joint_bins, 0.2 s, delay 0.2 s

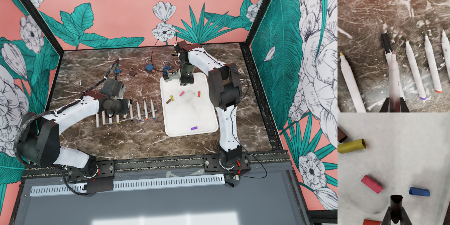R joints 21 124 102 -63 -2 -70, 411 -149 59, 8 6 -99, 100 -1 8, 11. L joints -31 80 46 -31 3 -22, 273 152 64, 33 -23 -92, -13 -97 20, 11. Camera -193 -45 888, 47 -1 -88, -6 -100 -2

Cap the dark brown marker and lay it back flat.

138 112 103 154 126 120 0 132 139 137 126 154 143 0
